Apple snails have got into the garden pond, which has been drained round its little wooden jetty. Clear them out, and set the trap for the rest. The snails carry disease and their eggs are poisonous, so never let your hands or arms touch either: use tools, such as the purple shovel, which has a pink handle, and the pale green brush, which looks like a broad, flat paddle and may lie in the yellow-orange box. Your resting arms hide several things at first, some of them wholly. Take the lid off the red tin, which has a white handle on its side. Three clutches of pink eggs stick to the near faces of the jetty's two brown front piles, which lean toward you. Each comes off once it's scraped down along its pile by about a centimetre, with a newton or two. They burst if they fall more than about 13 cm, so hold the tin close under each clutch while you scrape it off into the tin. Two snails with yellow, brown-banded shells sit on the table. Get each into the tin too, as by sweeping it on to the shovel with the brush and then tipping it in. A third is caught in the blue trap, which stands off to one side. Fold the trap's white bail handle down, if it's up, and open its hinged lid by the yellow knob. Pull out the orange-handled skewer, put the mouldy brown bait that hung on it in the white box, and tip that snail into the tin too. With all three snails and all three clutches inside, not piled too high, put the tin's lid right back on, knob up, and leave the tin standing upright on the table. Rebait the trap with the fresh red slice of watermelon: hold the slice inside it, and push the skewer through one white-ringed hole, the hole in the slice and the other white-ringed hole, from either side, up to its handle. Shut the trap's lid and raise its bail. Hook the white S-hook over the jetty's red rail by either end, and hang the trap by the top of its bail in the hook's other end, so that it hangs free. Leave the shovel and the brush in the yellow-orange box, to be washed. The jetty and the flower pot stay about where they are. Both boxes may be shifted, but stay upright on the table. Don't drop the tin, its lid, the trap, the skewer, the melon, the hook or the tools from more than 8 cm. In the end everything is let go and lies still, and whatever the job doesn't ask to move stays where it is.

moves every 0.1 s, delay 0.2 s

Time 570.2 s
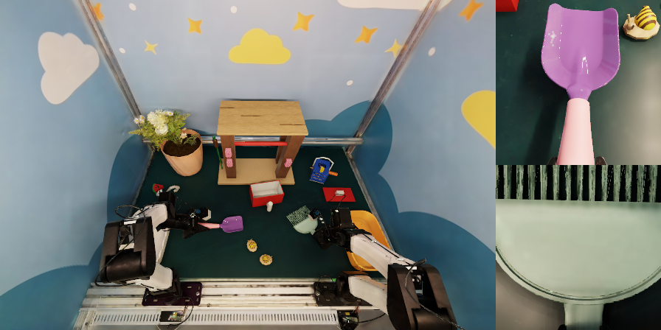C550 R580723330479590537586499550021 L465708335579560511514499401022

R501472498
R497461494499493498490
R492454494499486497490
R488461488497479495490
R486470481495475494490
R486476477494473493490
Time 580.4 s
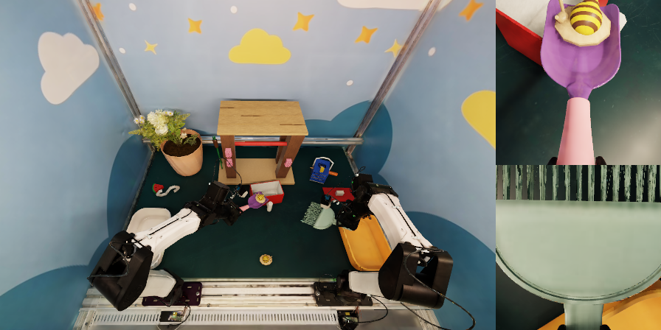C550 R597695332491599507559500581022 L499697350556573540567488427022

R503490501 L521476525509492496490
R503492501 L523476525509493496490
R502494500 L524476522508494495490
R501497499 L521476520508495495490
R501499499 L519476519508496495490
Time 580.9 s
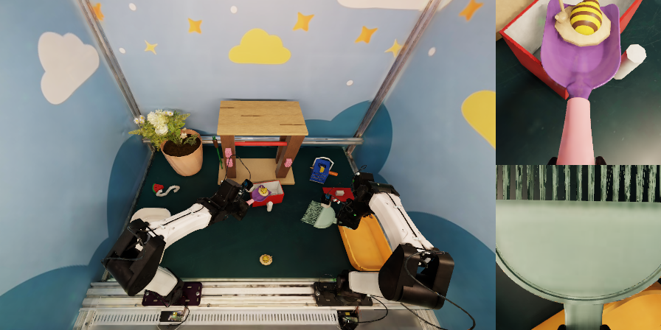C550 R597693332491599508557498582022 L504697355550573546574491433022

L519476518508496495490
L519476517508497495490
L520476517507497495490
L517476515507498495490
L515476513507498495490
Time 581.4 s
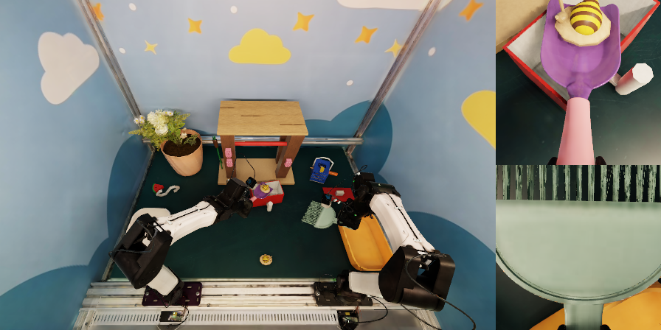C550 R597693332491599508557498582022 L506697358547573550577494437022

L513477511506499495490
L513478510506500494490
L513478510506500494490
L512479509506500495490
L511480508505500495490
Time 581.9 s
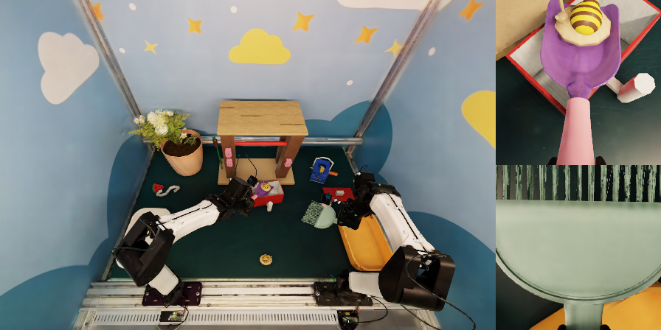C550 R597693332491599509557498582022 L507696360546572552578494438022

L508486506504500496490
L504493503
hold
hold
hold
